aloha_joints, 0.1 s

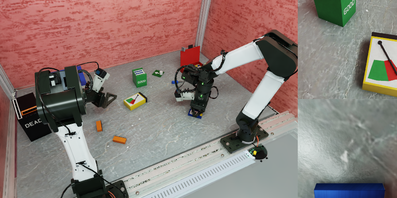R joints 25 83 39 -42 -1 -18, 203 -207 15, 6 5 -100, 69 -73 0, 42. L joints -5 99 51 4 47 40, 394 144 108, 42 -77 -48, -89 -44 -7, 83. Camera -322 261 701, 68 -30 -67, -41 -91 -1
[-0.095, 1.731, 0.897, 0.067, 0.813, 0.689, 0.88, 0.435, 1.445, 0.688, -0.731, -0.022, -0.322, 0.44]

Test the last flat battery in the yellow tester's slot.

[-0.176, 1.832, 0.946, 0.000, 0.923, 0.784, 0.89, 0.435, 1.445, 0.688, -0.731, -0.022, -0.322, 0.37]
